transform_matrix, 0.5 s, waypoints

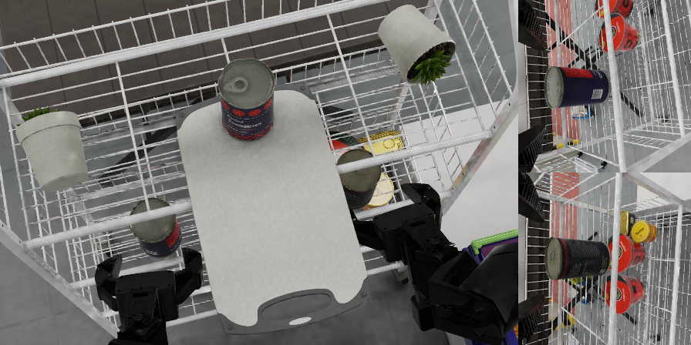R 472 -204 -108, 69 3 -73, -4 100 0, 91. L 478 146 -106, 67 -11 -73, 16 99 0, 91. Camera 153 70 1093, 31 -9 -95, -28 -96 0
right matrix: -0.725 -0.043 0.688 0.472 -0.031 0.999 0.030 -0.204 -0.688 0.001 -0.725 -0.108; gripper: 0.091
left matrix: -0.723 0.162 0.671 0.478 0.120 0.987 -0.109 0.146 -0.680 0.002 -0.733 -0.106; gripper: 0.091

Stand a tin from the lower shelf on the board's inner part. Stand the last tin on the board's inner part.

right matrix: -0.729 -0.041 0.684 0.525 -0.033 0.999 0.026 -0.202 -0.684 -0.004 -0.729 -0.154
left matrix: -0.724 0.162 0.671 0.538 0.119 0.987 -0.110 0.135 -0.680 0.001 -0.733 -0.151
